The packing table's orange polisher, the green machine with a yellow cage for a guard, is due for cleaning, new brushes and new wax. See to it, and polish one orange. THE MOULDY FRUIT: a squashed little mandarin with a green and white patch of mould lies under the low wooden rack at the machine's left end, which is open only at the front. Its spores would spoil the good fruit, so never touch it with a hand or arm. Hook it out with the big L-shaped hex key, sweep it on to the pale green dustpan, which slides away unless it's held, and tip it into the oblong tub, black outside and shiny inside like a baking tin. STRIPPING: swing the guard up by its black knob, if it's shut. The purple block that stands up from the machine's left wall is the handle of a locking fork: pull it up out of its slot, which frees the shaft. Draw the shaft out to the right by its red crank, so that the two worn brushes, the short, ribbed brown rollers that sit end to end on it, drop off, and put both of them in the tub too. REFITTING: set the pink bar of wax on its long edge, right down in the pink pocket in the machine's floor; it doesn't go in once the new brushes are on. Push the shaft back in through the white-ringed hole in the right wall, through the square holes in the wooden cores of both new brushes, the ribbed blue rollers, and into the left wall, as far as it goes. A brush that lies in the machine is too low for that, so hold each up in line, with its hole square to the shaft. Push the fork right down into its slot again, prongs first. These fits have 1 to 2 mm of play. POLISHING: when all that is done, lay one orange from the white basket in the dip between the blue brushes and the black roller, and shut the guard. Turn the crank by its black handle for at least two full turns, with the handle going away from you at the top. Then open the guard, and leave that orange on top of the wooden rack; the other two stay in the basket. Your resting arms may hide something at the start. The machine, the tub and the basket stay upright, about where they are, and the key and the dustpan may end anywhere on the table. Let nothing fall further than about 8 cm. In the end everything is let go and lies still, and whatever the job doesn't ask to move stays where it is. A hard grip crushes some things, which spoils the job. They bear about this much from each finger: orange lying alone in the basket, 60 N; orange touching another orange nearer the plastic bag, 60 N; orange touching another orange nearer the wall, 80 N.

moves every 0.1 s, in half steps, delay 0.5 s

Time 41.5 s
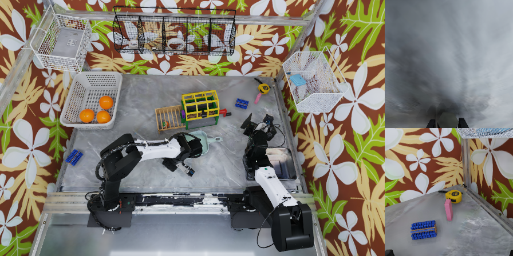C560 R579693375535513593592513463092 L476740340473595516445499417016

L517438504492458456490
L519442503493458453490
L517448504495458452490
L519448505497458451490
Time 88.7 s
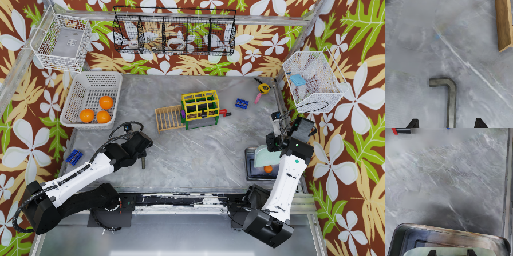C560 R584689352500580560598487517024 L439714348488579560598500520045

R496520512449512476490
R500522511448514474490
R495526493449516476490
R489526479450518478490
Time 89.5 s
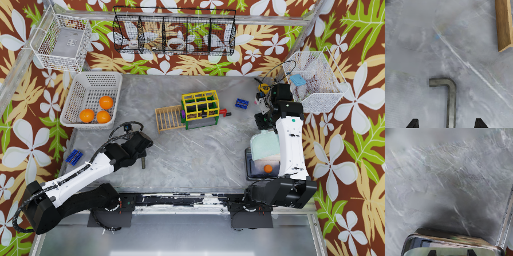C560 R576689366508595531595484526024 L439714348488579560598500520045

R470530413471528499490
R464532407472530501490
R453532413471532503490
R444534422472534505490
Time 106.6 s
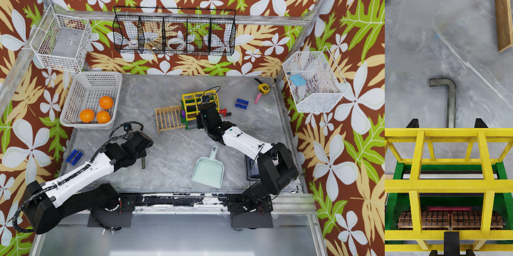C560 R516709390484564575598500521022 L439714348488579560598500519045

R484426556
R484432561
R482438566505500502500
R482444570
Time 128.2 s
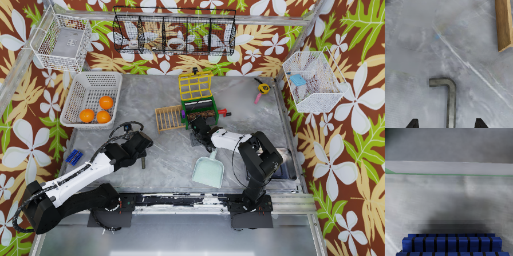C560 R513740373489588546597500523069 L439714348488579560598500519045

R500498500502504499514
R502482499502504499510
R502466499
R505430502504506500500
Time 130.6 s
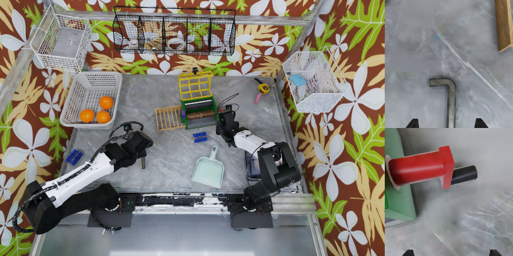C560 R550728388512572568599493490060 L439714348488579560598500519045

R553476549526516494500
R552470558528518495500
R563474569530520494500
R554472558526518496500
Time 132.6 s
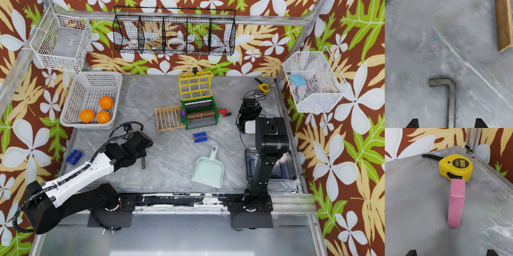C560 R588728421545539580588497452056 L439714348488579560598500519045

R517472521514508496500
R515474515512508497500
R512472512510506498500
R509472511510506498500
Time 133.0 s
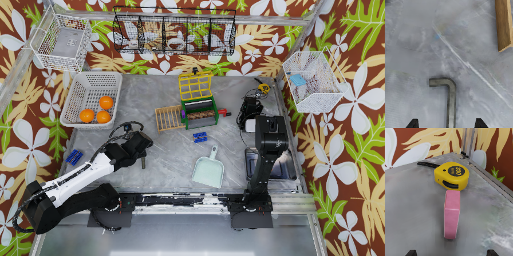C560 R590728423547537580587498450056 L439714348488579560598500519045

R509474511510504498500
R508474510510504498500
R508476510508504499500
R508478510508504499500
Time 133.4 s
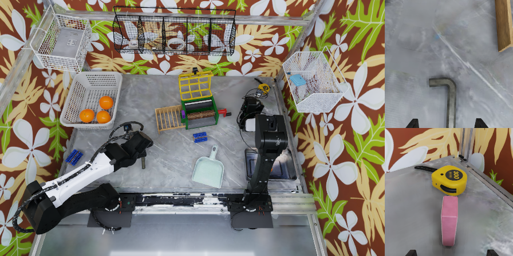C560 R591728424548536580586498449056 L439714348488579560598500519045

R508478510508504499500
R508476510508504499500
R506478508508504499500
R506478508508504499500
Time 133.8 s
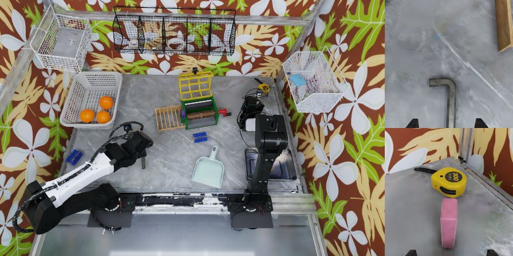C560 R591727425549535580586498449056 L439714348488579560598500519045

R506478508508504499500
R506478508508504499500
R506476508508504499500
R506478508508504499500
R505484507506502500500
R504488505
R503490503
R502492504
R502492504
R502492504
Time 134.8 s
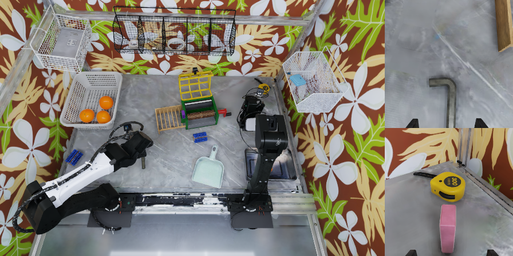C560 R592726425550533580585499448056 L439714348488579560598500519045

R503492503
R502492504
R502492504
R502492504
R501494502
R503494501
R502498506506502498500
R504504509507504497500
R507514517514506492500
R510518524519506488500
R512514530521506487500
R515502531520504490500
R511484528518504492500
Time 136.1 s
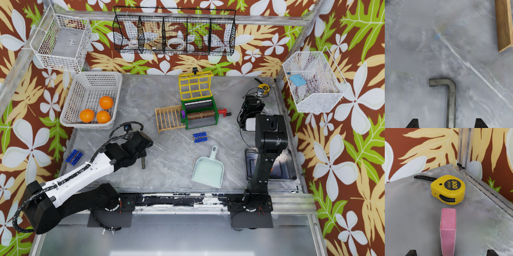C560 R592726426550531581585499447056 L439714348488579560598500519045

R513478525516502496500
R515484520512502497500
R515496515506502498500
R512504514
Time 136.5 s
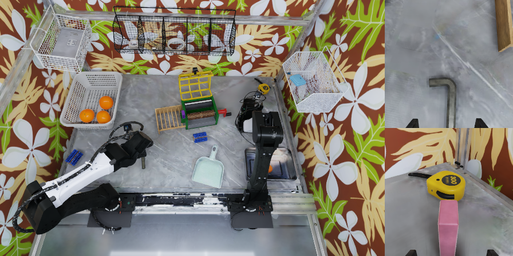C560 R594733430554524581584498445056 L439714348488579560598500519045

R507504512
R505502513500498500495
R507504512500498500495
R504506509
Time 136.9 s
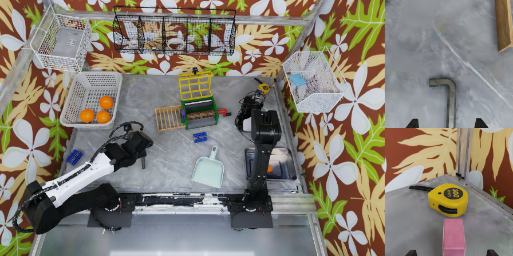C560 R596731433555519581583500444056 L439714348488579560598500519045

R500510506
R497508503
R495506504
R495504504
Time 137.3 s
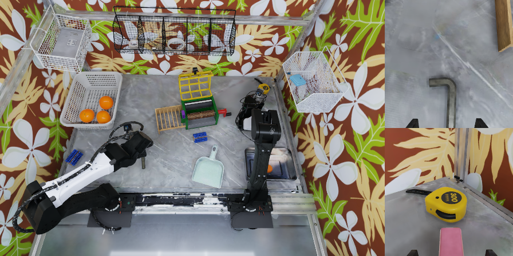C560 R597731435556517581582500443051 L439714348488579560598500519045

R495504504
R495504504
R495504504
R495504504
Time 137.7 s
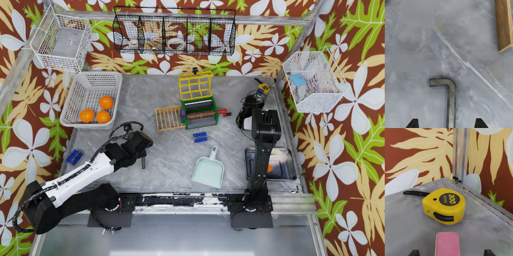C560 R598731435556518581582500443051 L439714348488579560598500519045

R497504503
R496506502
R498506501
R500506500
R500504500
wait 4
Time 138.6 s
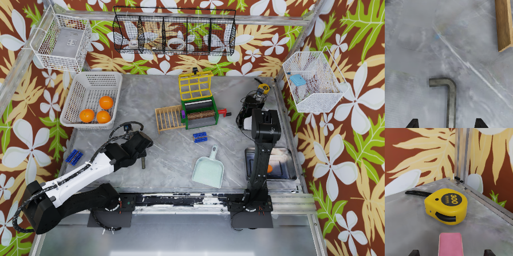C560 R597732435555518582583500444051 L439714348488579560598500519045

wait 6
R500500500500500500495
R500500500500500500495
R500500500500500500490
R500500500500500500490
R500500500500500500490
R500500500500500500490
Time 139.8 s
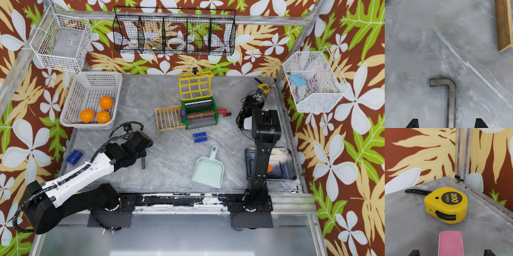C560 R597732435555518581583500444048 L439714348488579560598500519045

R500500500500500500490
R500500500500500500490
R500500500500500500490
R500500500500500500490
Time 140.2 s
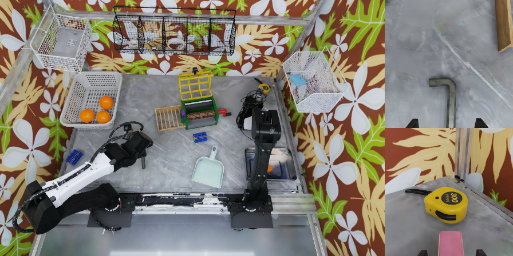C560 R597732435555518581583500444036 L439714348488579560598500519045

R500500500500500500490
R500500500500500500492
R500500500500500500492
R500500500500500500495
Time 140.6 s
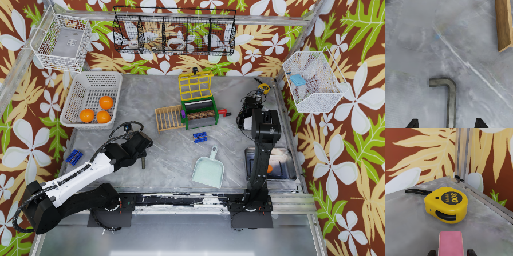C560 R597732435555518581583500444020 L439714348488579560598500519045

R500500500500500500505
hold
hold
hold
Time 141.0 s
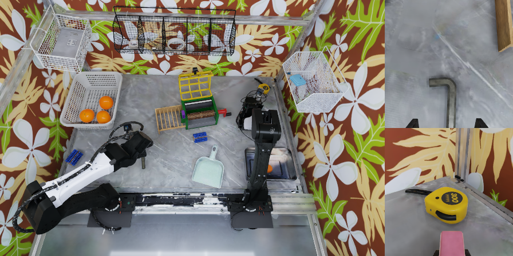C560 R597732435555518582583500444016 L439714348488579560598500519045

hold
R496486495
R494472490
R476446473496498500500
R463420457493494499500
R444416448485488495500
R425422451482480492500
R436452460480482493500
R433478454473480492500
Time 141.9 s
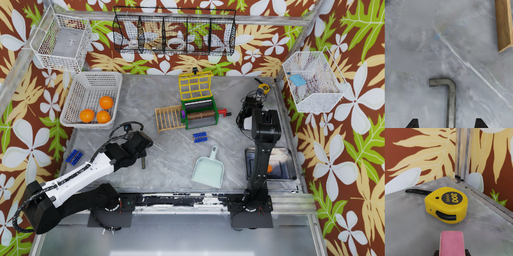C560 R597732434555520581583499444016 L439714348488579560598500519045

R433490448466478492500
R438488450471480493500
R432476450472478494500
R428474447471476493500
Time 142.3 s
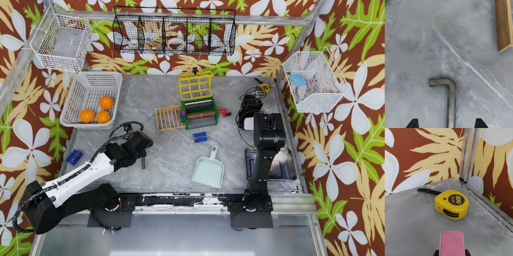C560 R588720428549525584587493451016 L439714348488579560598500519045

R437482448471480493500
R433484443469478493500
R432488440466478492500
R440488445471480493500
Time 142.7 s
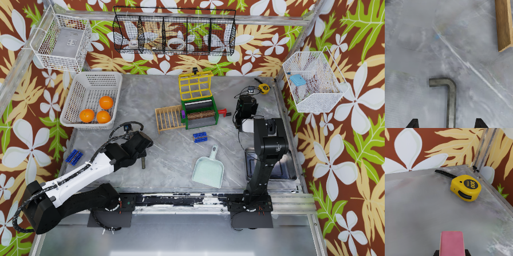C560 R579719422542536584591483462016 L439714348488579560598500519045

R436480444471478493500
R434476445471478493500
R441472451474480494500
R435468449474478494500
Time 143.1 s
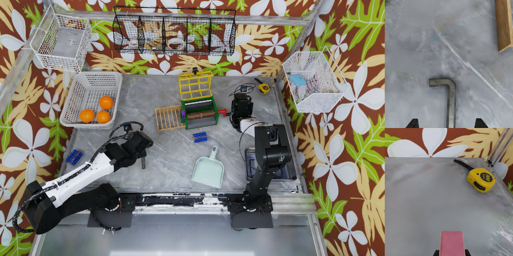C560 R567717414532549581594474478016 L439714348488579560598500519045

R435472443471478493500
R444476448474480494500
R439478443472478494500
R440482438469478493500
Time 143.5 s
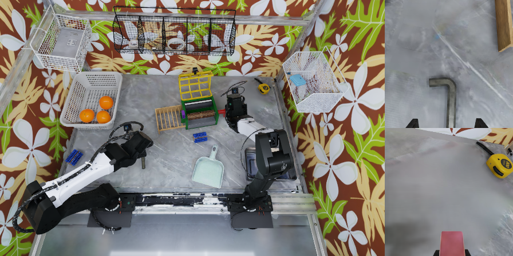C560 R558716408526559576595469492016 L439714348488579560598500519045

R446482442474480494500
R441488440474478494500
R441496436468478491500
R448496443473482492500
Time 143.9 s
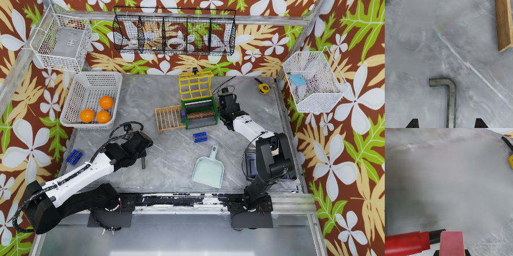C560 R549715402520569570594466507016 L439714348488579560598500519045

R444506443471480493500
R445522436466480490500
R452524442466482492500
R447524440466480492500
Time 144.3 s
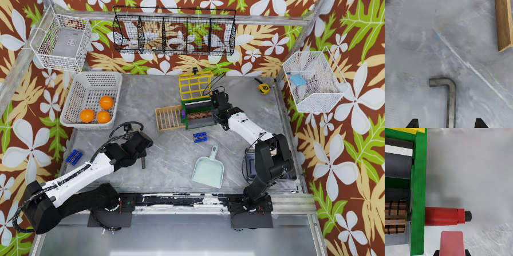C560 R538714395515578561591465523016 L439714348488579560598500519045

R446524438466480490500
R452522442470482491500
R448524437468480490500
R448526433466480490500
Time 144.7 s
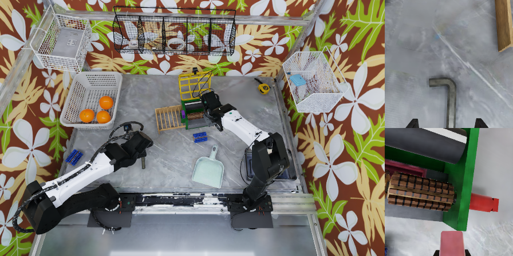C560 R528715388511585551586466538016 L439714348488579560598500519045

R454520441468482491500
R450522436466480490500
R450522432463480489500
R457520438468482490500
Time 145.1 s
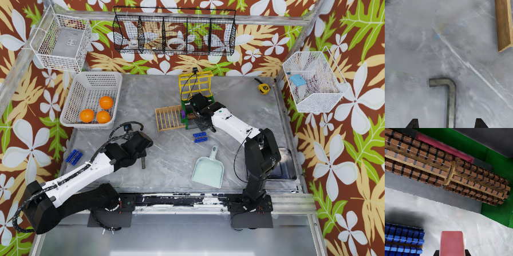C560 R518719381509592538579470554016 L439714348488579560598500519045

R455522432465478489500
R455522428462476487500
R461518436467480488500
R457520429465478489500
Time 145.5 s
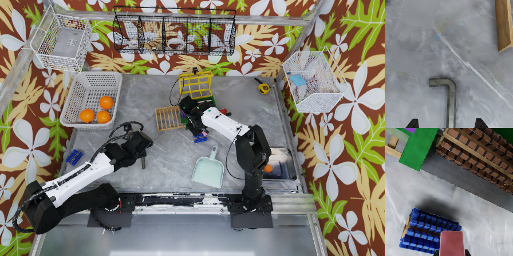C560 R509723376508596527573476564016 L439714348488579560598500519045

R458520424462476486500
R469514437469480487500
R471518436469480487500
R479516435468482485500
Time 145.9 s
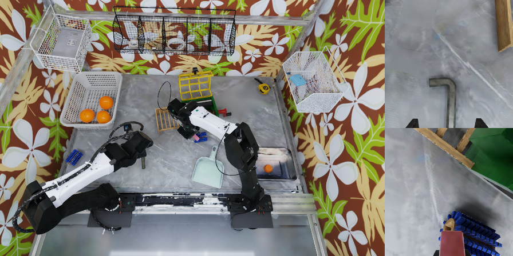C560 R498727369508599515565484574016 L439714348488579560598500519045

R487510449474486489500
R495520452478488490500
R508524456480492489500
R507522465485494489500
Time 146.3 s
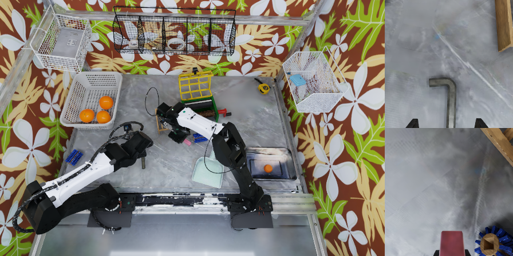C560 R490731363510599503557492582016 L439714348488579560598500519045

R509526470487494490500
R511520474490496491500
R510516478493496494500
R510520478493496494500
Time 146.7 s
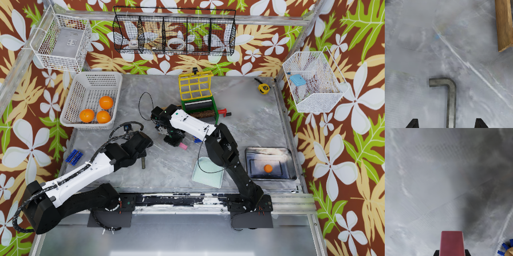C560 R486734359512599496552497586016 L439714348488579560598500519045

R512522478492498492500
R510522478493498494500
R512524478492498492500
R514522477492498492500
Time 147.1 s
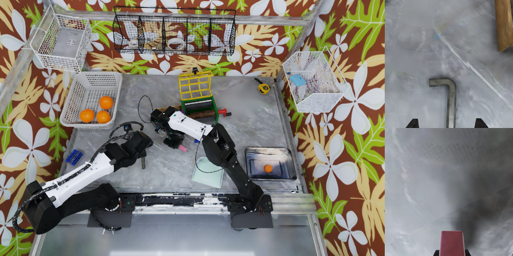C560 R485737358513599494551499586016 L439714348488579560598500519045

R512516478492498492500
R512510478492498492500
R512508478492498492500
R512508478492498492500
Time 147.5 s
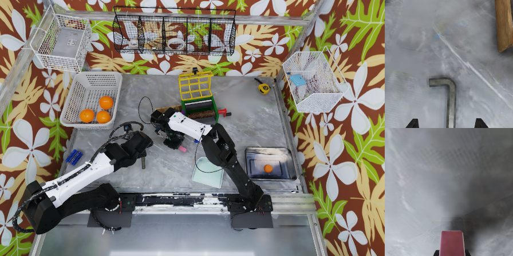C560 R485740358513599494551499586016 L439714348488579560598500519045

R512506478492498492500
R512506478492498492500
R512506478492498492500
R512506478492498492500
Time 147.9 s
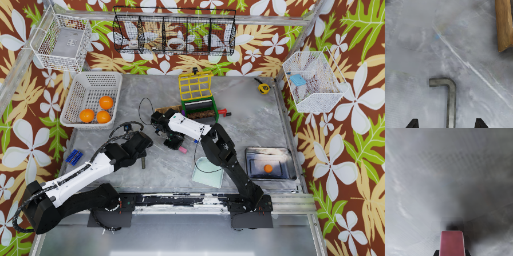C560 R485741358514599493551499586016 L439714348488579560598500519045

R512504478492498492500
R513504479493498494500
R514502481493498494500
R514502486495498493500
R514502486496500495500
R514502486496500495500
R514502486496500495500
R514502486496500495500
R514502486496500495500
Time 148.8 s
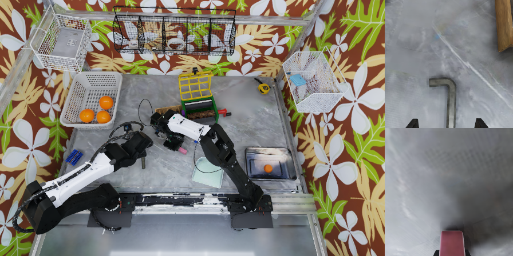C560 R485742357514599493550499587016 L439714348488579560598500519045

R514502486496500495500
R509502490
R504502494497500499500
R501502497
R500502500500500500500
R500502500500500500526
R499502498500500500526
R499502498500500500516
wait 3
R503486497
R503472497
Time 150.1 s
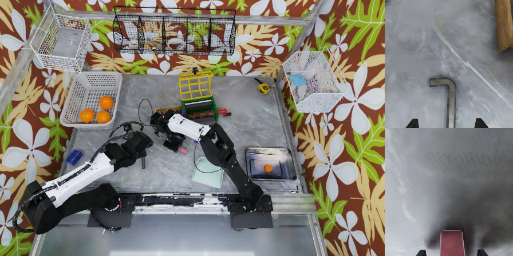C560 R485742357514599493550499587041 L439714348488579560598500519045

R508442499500498500500
R512416502503496501500
R515420500
R541422509509488507500
R564424519519480514500
R558434519519480514500
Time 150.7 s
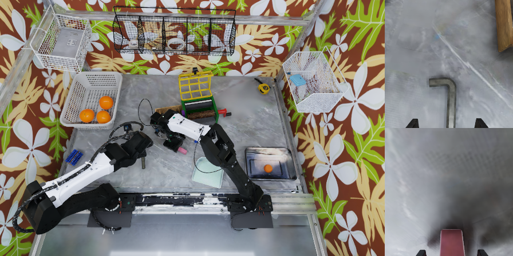C560 R485740358514599493550499587041 L439714348488579560598500519045

R558438541527478519500
R555450549531472522500
R555464538527474517500
R557456548531472522506 L510498509
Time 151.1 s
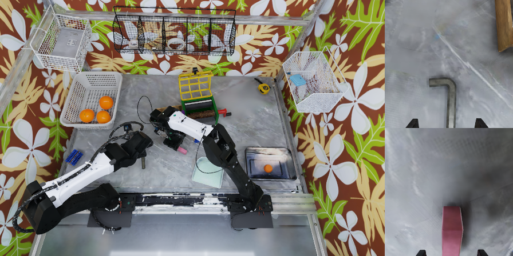C560 R489734356514599493545500589041 L439714348488579560598500519045

R555452553536470524506 L518496516
R549458545533472521500 L520494518
R547456550533472521500 L539484536501500497500
R546458553533470521500 L557478550
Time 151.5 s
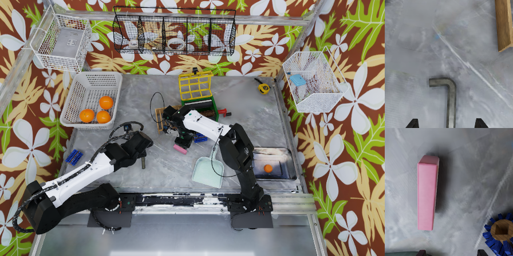C560 R500728358507600501537497593041 L439714348488579560598500519045

R546464548530472520500 L563478554502500495500
R547462550530472520500 L569478556502500495500
R539460551531468522500 L569476558501498493500
R538464549531468522500 L573478561500498494500
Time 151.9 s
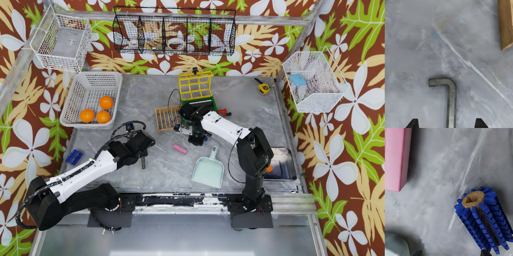C560 R510725363497599512526489596046 L440715350486580558598503519045

R539464551531466522500 L574480558
R536466555532466524500 L575482555
R534466555533466523500 L572484553498500494500
R533466558533466523500 L569486551
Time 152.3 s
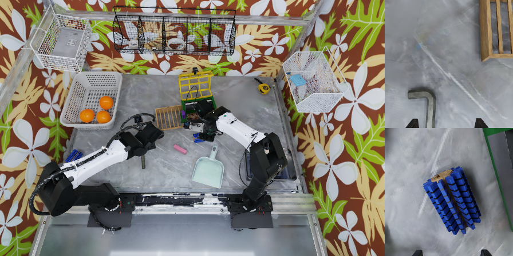C560 R520723369489597521517481597046 L450713359486581558598503519045

R529466559533464523500 L568488550495500498500
R528466562533464523500 L567490548493500499500
R529470559533464521500 L569492547493502499500
R529478559533464521500 L569494545491502499500
